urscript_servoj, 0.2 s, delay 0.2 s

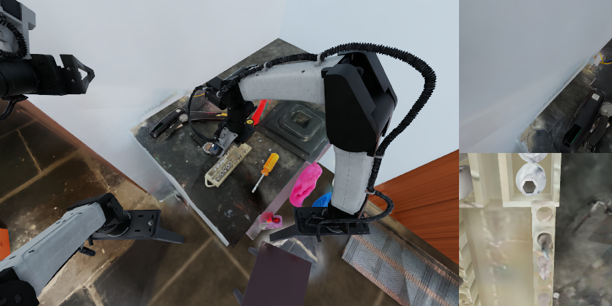R joints 47 118 88 -61 0 -93, 259 -32 48, -1 -1 -100, 65 76 -2, 24. L joints 17 50 65 -49 15 11, 268 347 320, 84 -1 -54, -3 -100 -1, 94. Camera -78 2 565, 50 -2 -87, -2 -100 1
servoj([0.8207, 2.0589, 1.5281, -1.0618, 0.0001, -1.6195]) # right
rq_move(190) # right
servoj([0.3024, 0.8772, 1.1369, -0.8595, 0.2674, 0.1940]) # left
rq_move(0) # left

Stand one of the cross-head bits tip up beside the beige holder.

servoj([0.7904, 2.0476, 1.5831, -1.1252, 0.0024, -1.6561]) # right
rq_move(193) # right
